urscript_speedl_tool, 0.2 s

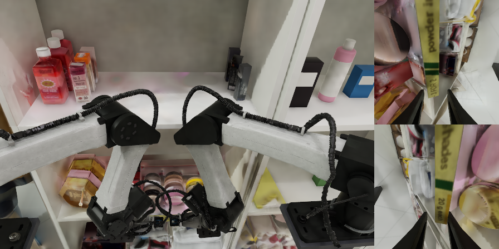R 96 761 504, -6 83 56, -10 -56 82, 36. L -152 749 475, -7 82 56, 5 57 -82, 42. Camera 769, 3 60 80, 100 -5 0

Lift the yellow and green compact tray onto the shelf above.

speedl(in_tool([-0.002, -0.002, 0.000, 0.00, 0.00, 0.00]), a=5) # right
rq_move(179) # right
speedl(in_tool([0.004, 0.004, 0.036, 0.00, 0.00, 0.00]), a=5) # left
rq_move(184) # left
